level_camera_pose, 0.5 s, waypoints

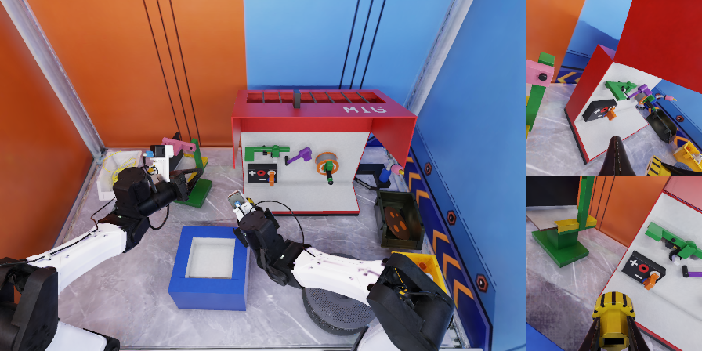R -36 686 466, -27 34 90, 85 -35 39, 24. L -169 616 537, 68 12 73, 66 -54 -53, 0. Camera 873, 0 76 65, 100 0 0
R491672367473534590585465539024 L458654384568512573566446447000

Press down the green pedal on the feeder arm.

R505672381492505600600496509013 L489656387575511566558442443000
